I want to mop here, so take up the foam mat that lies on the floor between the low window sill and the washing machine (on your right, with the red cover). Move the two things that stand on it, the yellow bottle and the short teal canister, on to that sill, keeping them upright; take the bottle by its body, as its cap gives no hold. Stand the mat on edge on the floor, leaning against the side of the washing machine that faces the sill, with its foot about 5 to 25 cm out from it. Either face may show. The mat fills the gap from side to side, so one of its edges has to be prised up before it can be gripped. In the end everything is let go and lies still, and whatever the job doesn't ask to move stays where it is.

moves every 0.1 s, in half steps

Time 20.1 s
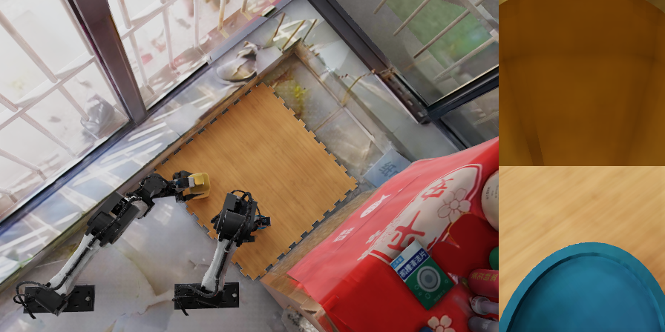C578 R552916270564577504506499400093 L501898304597519515516497401061

L499498504502498501460
L497498503500498500460
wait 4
L499486502
L499472502
L499452502
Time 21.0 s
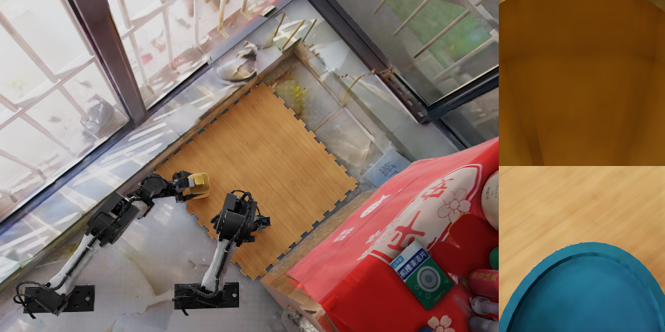C578 R552916270564577504506499400093 L501898304597520516517497402061

L499432502
L503416503
L509398505504504495490
L515400507508506491490
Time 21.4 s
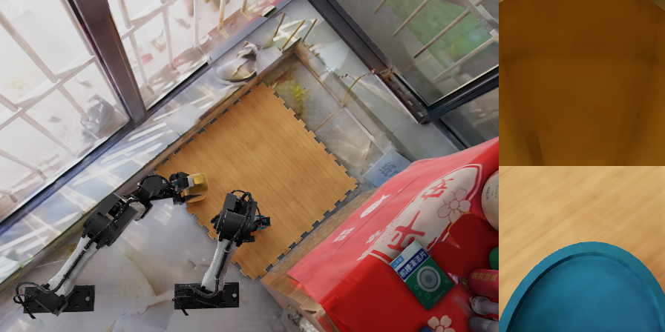C578 R552916270564577504506499400093 L498897302595527518520492402061

L518402510513508488490
L521402513517508483490
L521402513520508483490
L521402513520508483490
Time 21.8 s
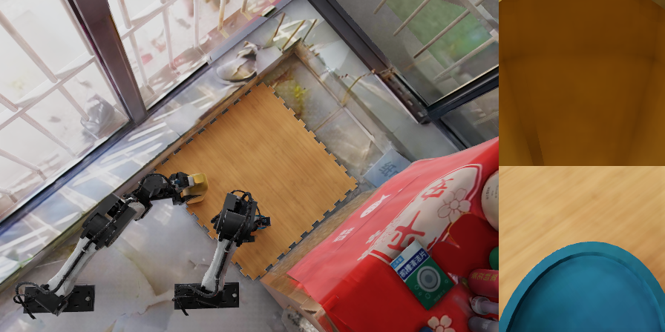C578 R552916270564577504506499400093 L498897302594529517521490403061

L522400514520508480490
L522402514521508481490
L522406514521508481490
L521414513521508481490
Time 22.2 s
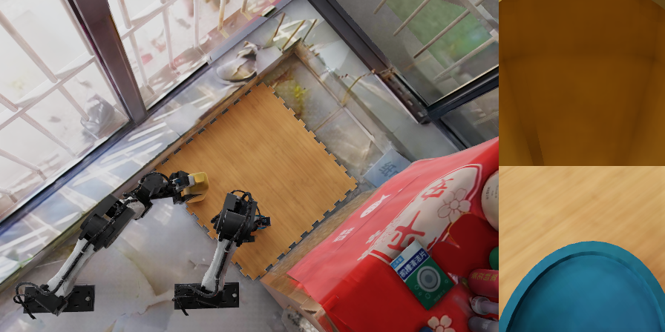C578 R552916270564577504506499400093 L499892303595527517520491402061

L515434510517506483490
L510460506513504488490
L506484505509502492490
L505494504505500497490
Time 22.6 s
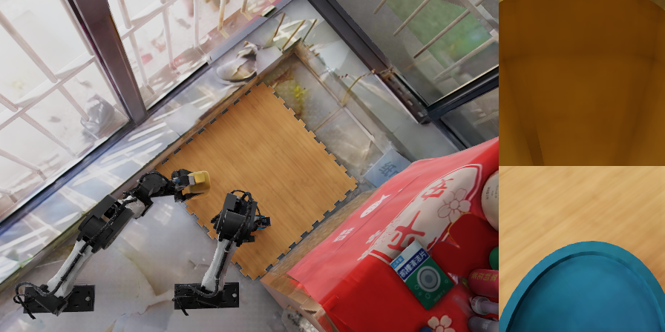C578 R552916270564577504506499400093 L501885303596522515516495401061

L503496505
L502500507
L502500507
L500502506
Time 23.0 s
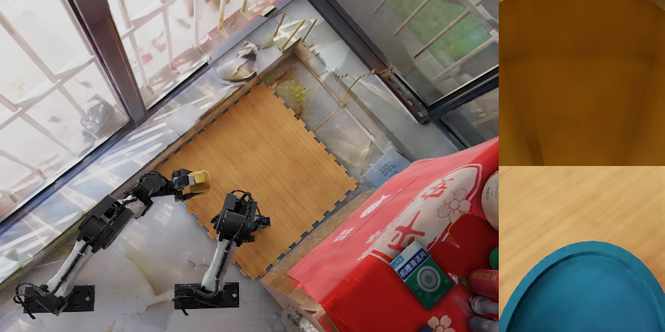C578 R552916270564577504506499400093 L501884304597520515516497401061

L502504504
L499508502
L499508502
L497510500
L497510500
L497498500
L497486500
L497452500
L497418500
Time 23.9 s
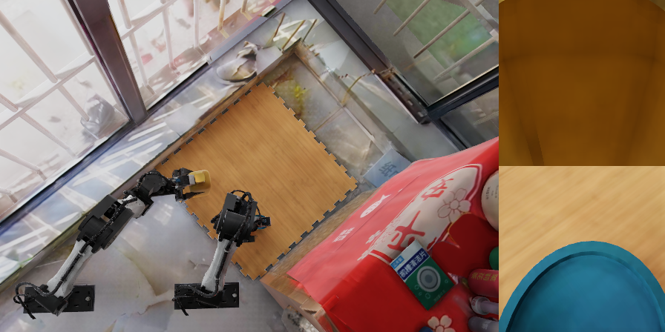C578 R552916270564577504506499400093 L501883304597520515516497401061

L492390503499496502490
L488372508500492500490
L468390522499482502490
L446426532493472505490
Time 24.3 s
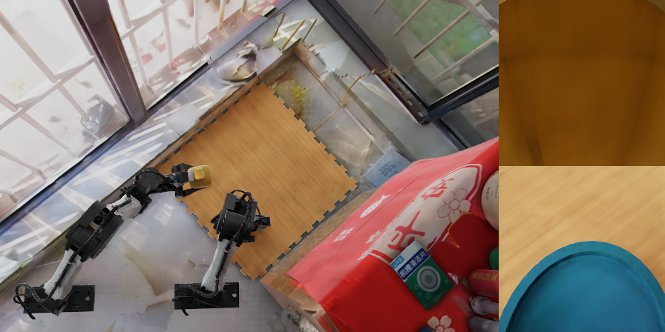C578 R552916270564577504506499400093 L501862306597515519518502402061

L416474552488458508490
L393510569484446510490
L378524580482436508490
L375514585488432505490
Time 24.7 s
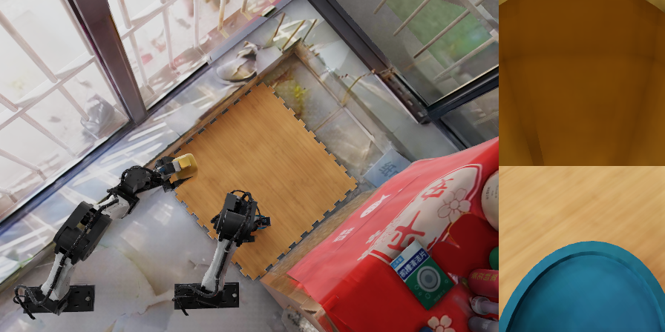C578 R552916270564577504506499400093 L487864315589521540541498409061

L378492587494432500490
L382468588503432497490
L382454588508432494490
L379448589511432494490
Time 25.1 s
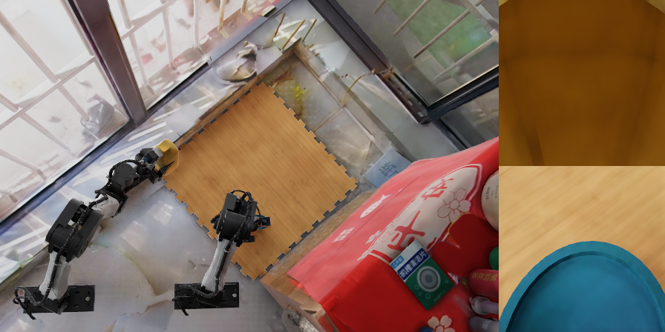C578 R552916270564577504506499400093 L469867328572526565567497426061

L375452588511432494490
L373456586510432495490
L391466572510440495490
L409474559510450495490
